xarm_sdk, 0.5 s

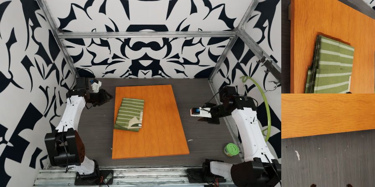R 242 -264 228, 27 36 -89, 96 -5 27, 33. L 380 235 216, 45 -60 -67, 3 -73 68, 35. Camera -125 68 897, 62 -2 -78, -2 -100 1
right.set_servo_cartesian([242.5, -264.4, 228.0, 163.3, -21.3, 93.2])
right.set_gripper_position(300)
left.set_servo_cartesian([380.1, 235.1, 216.3, 134.5, -17.9, 19.9])
left.set_gripper_position(319)

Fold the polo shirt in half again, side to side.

right.set_servo_cartesian([242.6, -264.2, 228.3, 163.2, -21.4, 93.2])
right.set_gripper_position(312)
left.set_servo_cartesian([342.6, 257.4, 220.8, 144.1, -14.1, 17.0])
left.set_gripper_position(331)
